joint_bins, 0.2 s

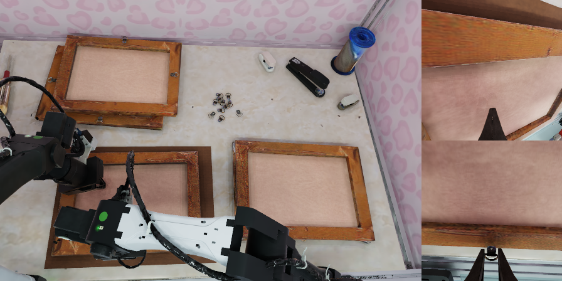R joints 75 131 108 -65 1 74, 113 129 50, 1 3 -100, 2 -100 -3, 17. L joints -8 95 50 -40 24 -14, 266 198 38, 1 -42 -91, 9 -90 42, 0. Camera -8 11 863, 43 -10 -90, -4 -100 9

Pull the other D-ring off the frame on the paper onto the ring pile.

127 126 142 111 129 126 0 128 127 127 129 128 128 0
